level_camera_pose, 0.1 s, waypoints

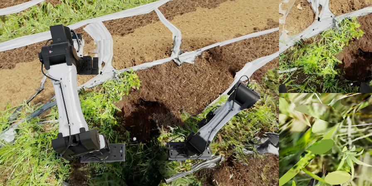R 409 1057 320, 7 100 4, 60 -1 -80, 23. L -221 563 432, 0 87 49, 100 -1 2, 95. Camera 1237, 1 87 49, 100 -1 0
R602764330507600504560499420023 L445641358500587549600499502095

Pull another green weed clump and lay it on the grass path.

R601766329505600503559500419000
